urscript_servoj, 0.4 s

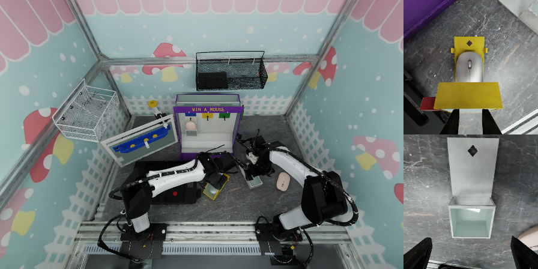R joints 16 87 59 -62 0 -2, 242 -235 78, -1 1 -100, 31 -95 -1, 91. L joints -62 101 82 -55 -6 -23, 200 -26 115, 22 -17 -96, -61 -80 1, 26. Camera -126 37 881, 62 1 -78, 0 -100 -1
servoj([0.2834, 1.5220, 1.0377, -1.0893, -0.0049, -0.0367]) # right
rq_move(2) # right
servoj([-1.0885, 1.7701, 1.4236, -0.9572, -0.1104, -0.4043]) # left
rq_move(182) # left

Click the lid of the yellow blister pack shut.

rq_move(1) # right
servoj([-1.0449, 1.9145, 1.4898, -0.8458, -0.0893, -0.3514]) # left
rq_move(184) # left
